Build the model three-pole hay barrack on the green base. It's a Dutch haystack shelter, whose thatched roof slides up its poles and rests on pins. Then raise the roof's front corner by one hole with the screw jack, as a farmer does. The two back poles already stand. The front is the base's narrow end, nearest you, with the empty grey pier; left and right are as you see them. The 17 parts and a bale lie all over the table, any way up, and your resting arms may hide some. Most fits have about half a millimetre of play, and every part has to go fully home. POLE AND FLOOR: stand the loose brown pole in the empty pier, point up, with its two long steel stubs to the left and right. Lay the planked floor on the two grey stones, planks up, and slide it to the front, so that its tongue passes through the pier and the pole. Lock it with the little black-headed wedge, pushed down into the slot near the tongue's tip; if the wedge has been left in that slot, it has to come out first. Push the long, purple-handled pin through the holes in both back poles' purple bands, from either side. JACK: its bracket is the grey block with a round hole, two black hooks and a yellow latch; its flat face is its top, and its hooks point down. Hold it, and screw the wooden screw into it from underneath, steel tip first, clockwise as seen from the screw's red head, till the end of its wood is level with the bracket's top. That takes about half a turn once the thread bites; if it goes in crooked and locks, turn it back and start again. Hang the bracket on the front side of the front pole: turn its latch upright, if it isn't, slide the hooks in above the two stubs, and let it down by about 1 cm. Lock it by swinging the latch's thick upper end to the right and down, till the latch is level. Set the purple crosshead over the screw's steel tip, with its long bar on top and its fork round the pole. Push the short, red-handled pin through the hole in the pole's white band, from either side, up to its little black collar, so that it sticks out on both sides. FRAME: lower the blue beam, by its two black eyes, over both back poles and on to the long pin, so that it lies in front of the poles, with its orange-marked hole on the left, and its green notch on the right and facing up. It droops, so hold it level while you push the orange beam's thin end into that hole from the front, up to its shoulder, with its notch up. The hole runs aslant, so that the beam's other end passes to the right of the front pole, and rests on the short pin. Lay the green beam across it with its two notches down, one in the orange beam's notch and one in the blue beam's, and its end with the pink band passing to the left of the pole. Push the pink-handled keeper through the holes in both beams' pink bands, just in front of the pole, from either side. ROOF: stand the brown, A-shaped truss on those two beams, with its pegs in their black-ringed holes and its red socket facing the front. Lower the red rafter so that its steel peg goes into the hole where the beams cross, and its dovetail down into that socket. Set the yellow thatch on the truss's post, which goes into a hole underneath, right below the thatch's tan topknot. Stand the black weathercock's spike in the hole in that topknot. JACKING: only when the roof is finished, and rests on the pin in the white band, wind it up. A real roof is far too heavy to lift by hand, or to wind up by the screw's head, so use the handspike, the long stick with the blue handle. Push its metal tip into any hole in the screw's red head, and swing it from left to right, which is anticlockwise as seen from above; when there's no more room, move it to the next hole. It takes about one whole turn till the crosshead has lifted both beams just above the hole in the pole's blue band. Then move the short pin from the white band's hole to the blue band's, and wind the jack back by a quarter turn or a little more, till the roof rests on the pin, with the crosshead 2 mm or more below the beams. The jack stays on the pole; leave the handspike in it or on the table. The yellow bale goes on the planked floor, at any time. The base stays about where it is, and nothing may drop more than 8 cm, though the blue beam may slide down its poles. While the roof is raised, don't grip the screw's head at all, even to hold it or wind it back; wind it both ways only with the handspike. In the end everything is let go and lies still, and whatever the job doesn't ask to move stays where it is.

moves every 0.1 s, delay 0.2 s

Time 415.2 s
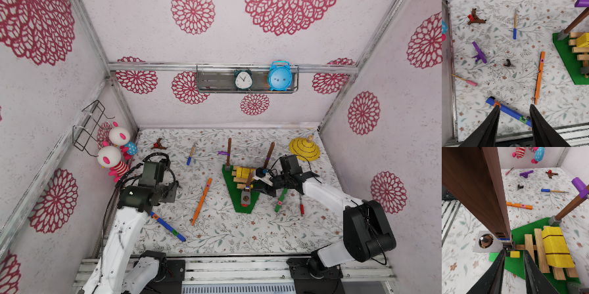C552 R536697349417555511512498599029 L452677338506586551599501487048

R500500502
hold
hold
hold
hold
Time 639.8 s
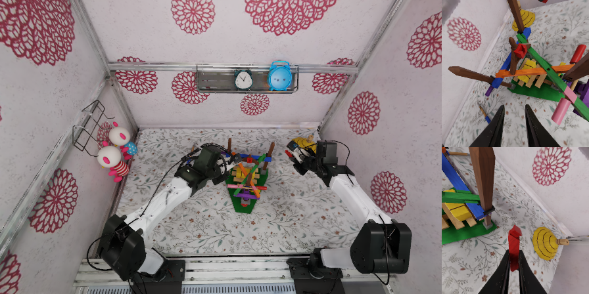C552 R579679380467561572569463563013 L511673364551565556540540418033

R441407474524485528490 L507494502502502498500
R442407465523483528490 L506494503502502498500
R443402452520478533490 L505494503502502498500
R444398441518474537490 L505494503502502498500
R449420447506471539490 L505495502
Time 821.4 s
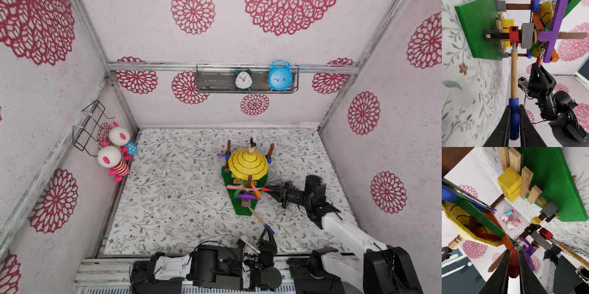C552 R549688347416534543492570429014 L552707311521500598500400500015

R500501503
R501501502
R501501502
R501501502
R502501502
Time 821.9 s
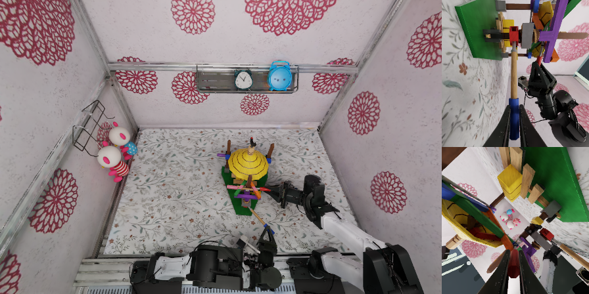C552 R548688347416533542492570429014 L552707311521500598500400500015

R502501502
R502501502
R502501502
R501501501
hold
R501500502500502500500
R501499504500503500500
R499499504
R497499504
R495499504
R495499503
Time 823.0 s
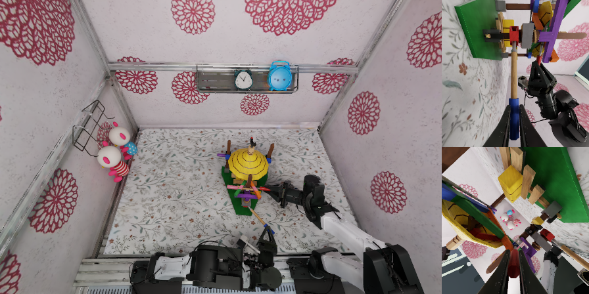C552 R548688347416534543492570429014 L552707311521500598500400500015

R495499503
R495500503
R495500502500501500500
R495501501
R497501500500500500500
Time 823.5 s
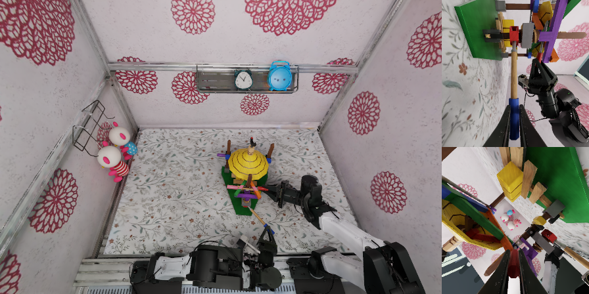C552 R546688348417534544491570429014 L552707311521500598500400500015

R497501499
R498501499
R498501499
R498501499
R498501499
R498501499
R498501499
R498501499
R498501499
R498501499
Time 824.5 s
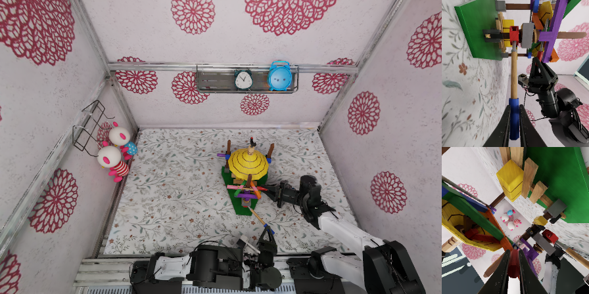C552 R545688348417533544491570429014 L552707311521500598500400500015

R498501499
R498501499
R498501499
R498501499
R498501499 L501506494497508505500
R498501500 L502511488495517509500
R497501499 L496515482493524517500
R496501498 L492519479492528522500
R496501498 L484521479491529527500
R496500497 L477522480491529530500
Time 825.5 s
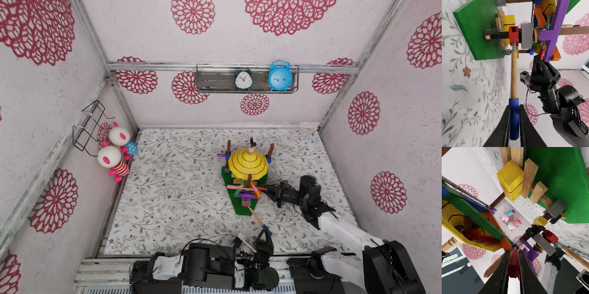C552 R545688348417534545491570430014 L549707309531506595508400503015

R496500497 L476522482491528532500
R496500497 L475523484492526534500
R496500497 L476524485494525536500
R497500497 L475525486496525538500
R497500497 L473524486497526539500
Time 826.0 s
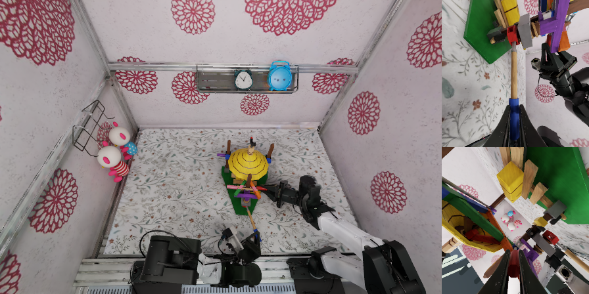C552 R545688348417534545490570430014 L539707305553528580537407508015

R498500497 L472523487499527539500
R498500497 L471521488500528538500
R498500497 L471519490502528538500
R498500497 L471517493504529536500
R498500497 L471514494506529534500
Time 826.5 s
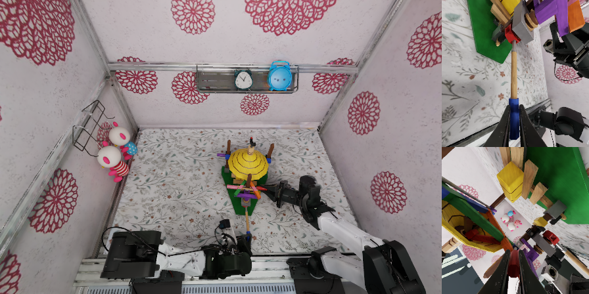C552 R545688348417534545490570430014 L530707303558551563568426497015

R498500497 L473512496507529532500
R499500498 L475510498508529530500
R499500498 L478509500509529527500
R499500498 L480506501510529525500
R499500498 L482505502511529522500
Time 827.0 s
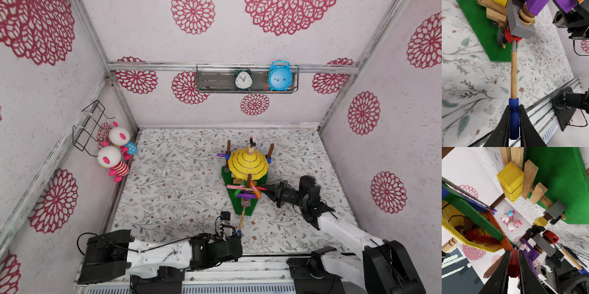C552 R545688348417534545490570430014 L520707305555567551584453472015

R499500498 L483504503511528520500
R499500498 L484503505512528519500
R499500498 L485503506513527517500
R499500498 L487502508514527516500
R499500498 L488502509515527515500
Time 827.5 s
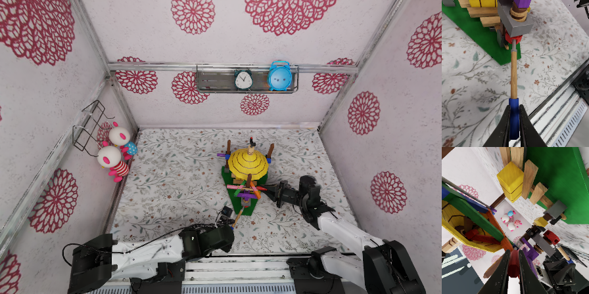C552 R545688348417534545490570430014 L513707309551574544581476446015

R499500498 L491500512516527513500
R499500498 L494498513517526512500
R499500498 L496497514518526511500
R499500498 L497496515520526510500
R499500498 L499495516521526509500
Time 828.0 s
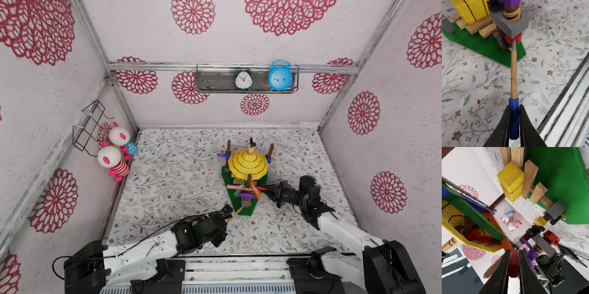C552 R545688348417534545490571430014 L507706314549576542566499425015

R499500498 L501494516521526507500
R499500498 L505492517522527506500
R499500498 L506491517523528505500
L508489518525528504500
L511488519527529503500
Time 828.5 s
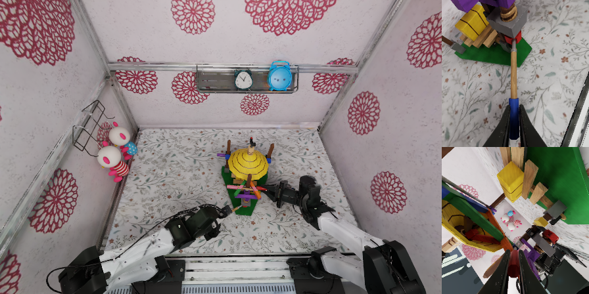C552 R545688348417534545491571430014 L502707321549575545547521414015

L513486519528529502500
L515484519529530501500
L517481520531531500500
L519479520532532498500
L520477520534533497500
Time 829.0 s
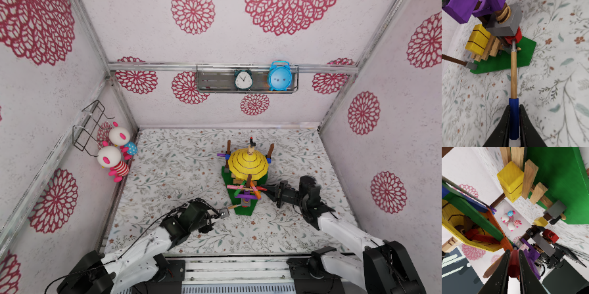C552 R545688348417534545491571430014 L499706328554568549523544413015

L521474520535533495500
L519477521534532494500
L517480521532530494500
L515483519528527494500
L513486516526524494500
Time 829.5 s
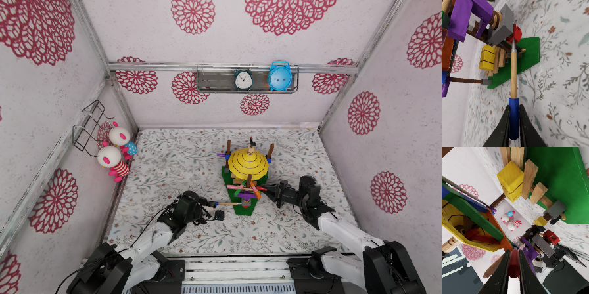C552 R545688348417534545491571430014 L499706337566556550498568426015

L512489513521520495500
L511491510518517495500
L508494508513513496500
L506497507509510497500
L506497504506507498500
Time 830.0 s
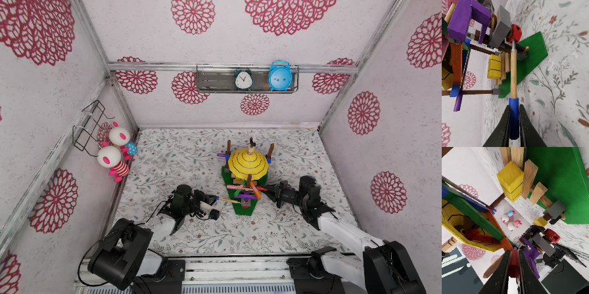C552 R545688348417534545491571430014 L499707344576546546487580442015

L506496502504506498500
L505496501504505498500
L505497501503504498500
L505497501503504498500
L505497500503504498500
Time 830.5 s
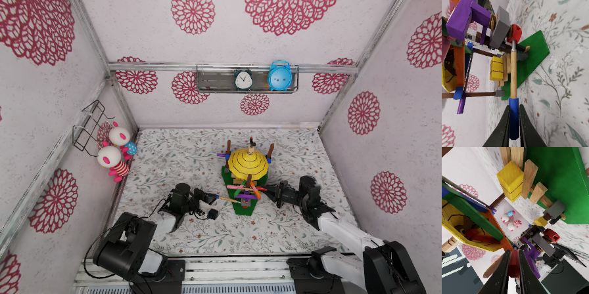C552 R545688348417534545491571430014 L499707345578543545486583445015

L505497500502504499500
L504497500502503499500
L503497499
L502499499
L502499499
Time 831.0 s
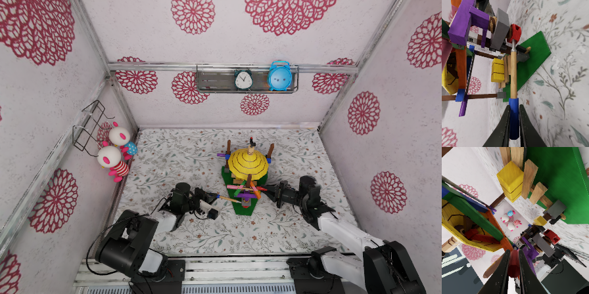C552 R545688348417534545491571430014 L500706345580542544485584448015

L502499498
L502499498
L501499499
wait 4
L507488502513511496500
L514478505525521492500
L517480508528526490500
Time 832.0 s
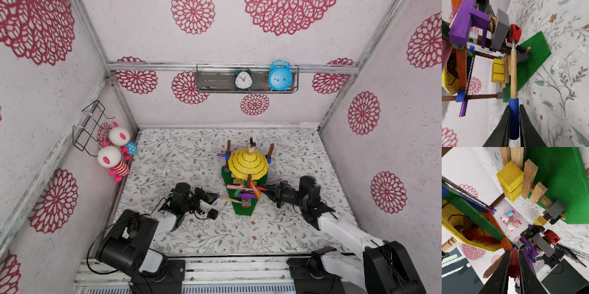C552 R545688348417534545491571430014 L500706346580541543485584449015

L517483508528528490500
L516488507524527490500
L515492504520527490500
L515497506515526490500
L515500508511524491500
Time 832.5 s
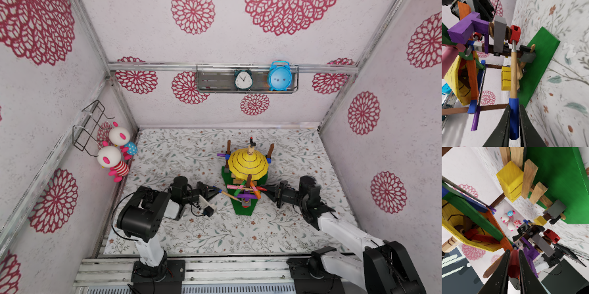C552 R545688348417534545491571430014 L503706352592524531484595473015

L514501507508521493500
L511502506505517495500
L508503505502511497500
L507504506500507498500
L504505503498503500500
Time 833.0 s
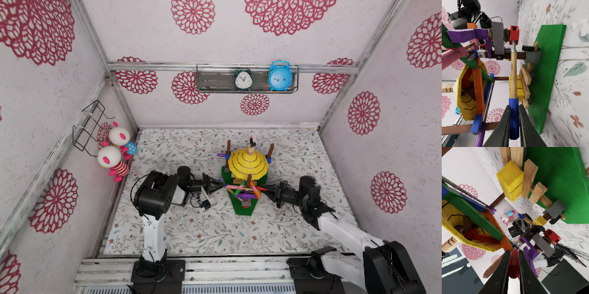C552 R545688348417534545491571430014 L508705359599511509489599493015

L502505501497501500500
L501506500495499501500
L501507500495499501500
L501507500494499501500
L501507500494499502500
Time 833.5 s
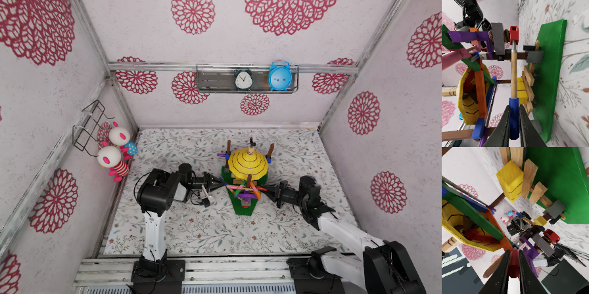C552 R545688348417534545491571430014 L509705360600509504491600497015

L501507500494499502500
L501506500494498502500
L501505501496498501500
L501504501497498501500
L501504501
L500503501
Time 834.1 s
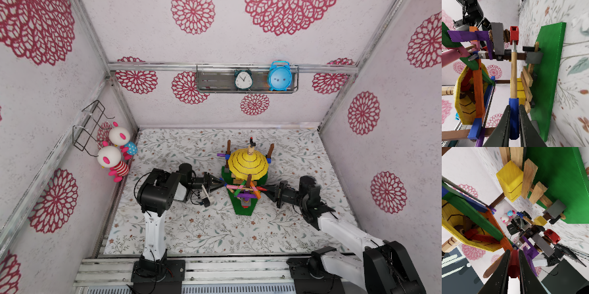C552 R545688348417534545491571430014 L509706360599509503491599494015

L500502501
L500502501
hold
hold
hold
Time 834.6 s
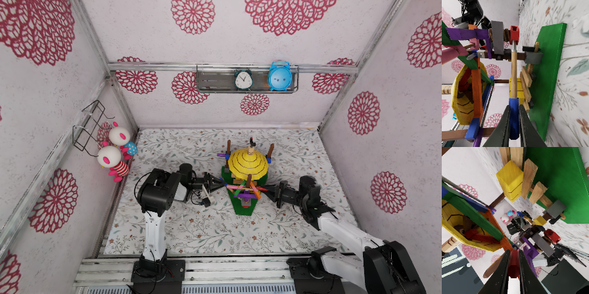C552 R545688348417534545491571430014 L509706360599510504490599492015

hold
L499501501
L498501501
L497500501
L496500502
L494500503501498500500
L492500504
L491500505
L490500506501497500500
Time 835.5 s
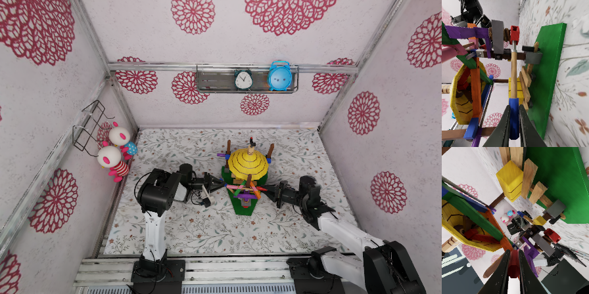C552 R545688348417534545491571430014 L509706360599510504490599491015

L487500507501496500500
L486500508501496500500
L485499509502496500500
L485498509502496500500
L488499507502497500500
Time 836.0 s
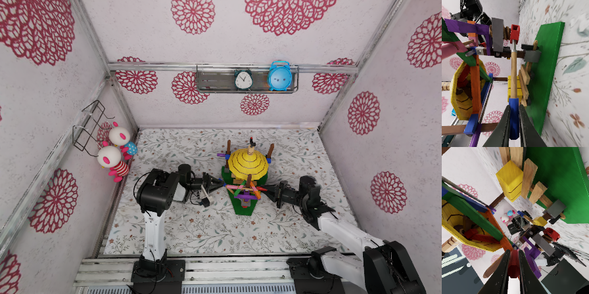C552 R545688348417534545491571430014 L507707361599511506490599489015

L491499505502498500500
L493498504
L493498504
L493498503
L494498503
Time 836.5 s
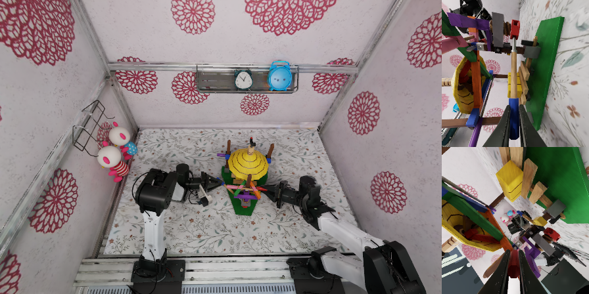C552 R545688348417534545491571430014 L506707362599511508490599489015

L497498501
hold
L500498499
L500498499
L500498499
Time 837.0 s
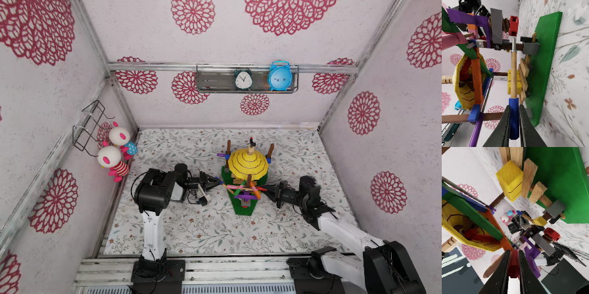C552 R545688348417534545491571430014 L504707363599511510490599490015

L500498500
L500498500
L500498500
L500498500
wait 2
L484501515484488501500
R500500500 L468504528467477502500
R500500500500500500517 L447498540460467500500
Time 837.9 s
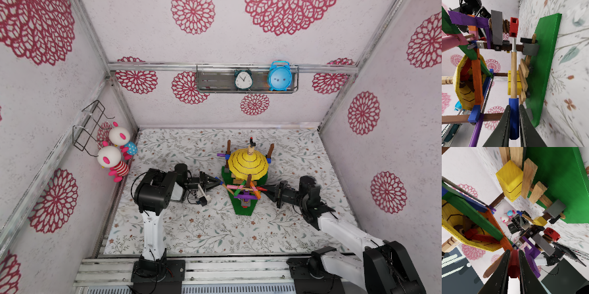C552 R545688348417534545491570430014 L504707363599511510490599489015

R500500500500500500517 L435493544459462498500
R503501504500503500510 L428491539461460495500
R510502511501507498500 L424493533461459493500
R510502511501507498500 L423498524460457490500
R509503510501507498500 L422503517459455488500
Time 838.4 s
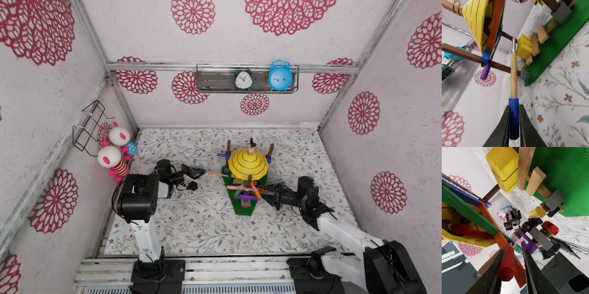C552 R542687344414532538494570429030 L480702377588519543506587451015

R507502509501506498500 L441513506456457486500
R505502506500504499500 L459520499455459484500
R507506491496499498500 L485529492453462484500
R511510477493494498500 L501534489453464484500
R517506468493492498500 L517539481453465487500
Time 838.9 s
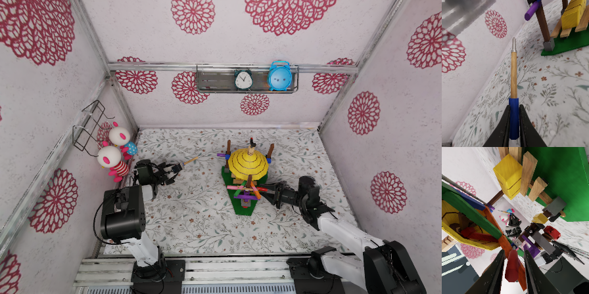C552 R544688347416534543492570429031 L455702382561536570549553431015

R521502463494490499500 L522542475453464490500
R525495468497493500500 L528530474464469494500
R527489473499495501500 L533517477475475497500
R521488479500496502500 L524513484486483499500
R515486482500495502500 L515515490492488500500
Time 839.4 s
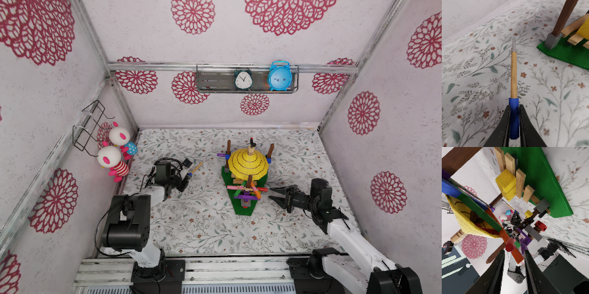C552 R555687341418536544492569428031 L467713374545565561576508435015

R508487487501495502500 L502522494495491501500
R506486492501497502500 L498525498496494502500
R501489493501496502500 L498523500497496502500
R497490493501496502500 L500520501498498502500
R495491494501495502500 L501512502
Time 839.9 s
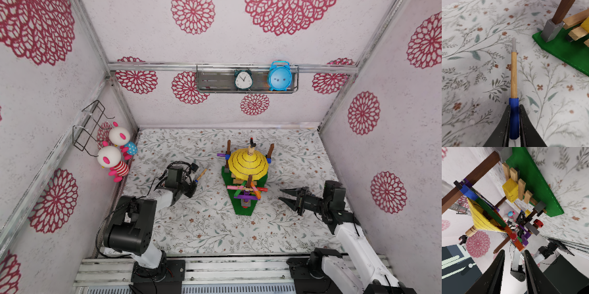C552 R563684339419536547490570429031 L472720368539573556582500443015

R495492494501496502500 L501507504
R495491494502496502500 L501504505
R495491495502496502500 L502504505
R496492496501496502500 L501504504
R497495497501497501500 L501504504
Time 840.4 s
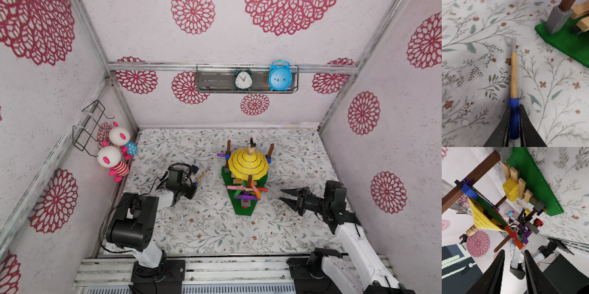C552 R563683339419535546490570429031 L471723367538574555583499444015

R498498498 L501504503
R499501498 L501502502
hold
hold
hold
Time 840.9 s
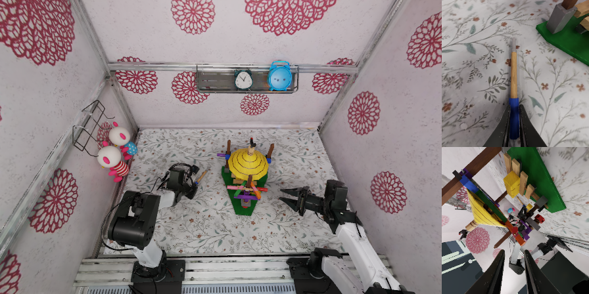C552 R562681338417534544491571430031 L472724368537574556583500444015

hold
hold
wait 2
L500500499500500500525
L500500499500500500525
L500500499500500500515
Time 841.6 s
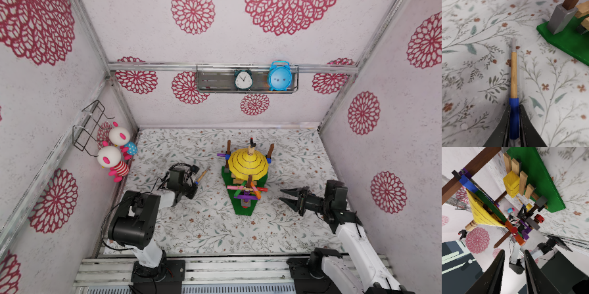C552 R562681338417534544491570430031 L472724368537574557583501445020

hold
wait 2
L496500485494501501500
L492500469489503502500
L489484465489503502500
L489468466492503501500
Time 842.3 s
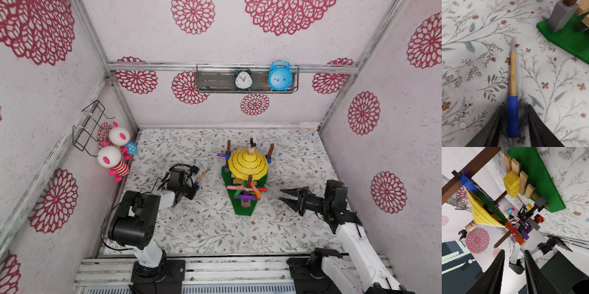C552 R562681338417534544491570430031 L471724367537575555583500444039

L489453480499501500500
L490445490503501499500
L493453497503501499500
L494462499502501499500
L496474498501501499500
